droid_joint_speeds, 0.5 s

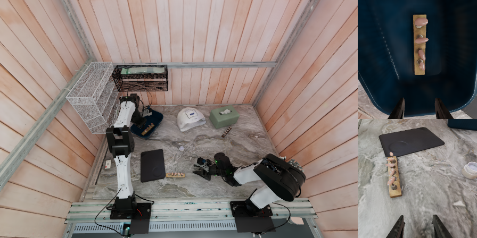R joints 38 91 15 42 -30 -20, 199 -36 38, 24 84 -48, 96 -27 1, 36. L joints 2 135 131 -81 3 41, 476 311 98, 7 -5 -100, -64 -77 0, 38. Camera -113 62 871, 64 -1 -77, -2 -100 0

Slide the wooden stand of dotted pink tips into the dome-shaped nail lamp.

[0.04, 0.07, 0.10, -0.12, -0.14, -0.13, 0.60, 0.00, 0.00, 0.00, 0.00, 0.00, 0.00, 0.58]
